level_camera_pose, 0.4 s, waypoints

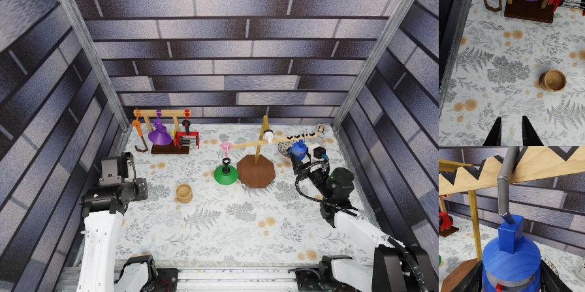R 291 649 491, -39 0 92, 92 -8 39, 59. L -276 666 358, -7 82 57, 99 -1 13, 23. Camera 893, 0 78 63, 100 0 0
R573662373461500592592492539059 L431666339493582557599499513023

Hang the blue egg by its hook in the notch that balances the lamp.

R572669372462503592592498538094 L431666339493582557599500513022
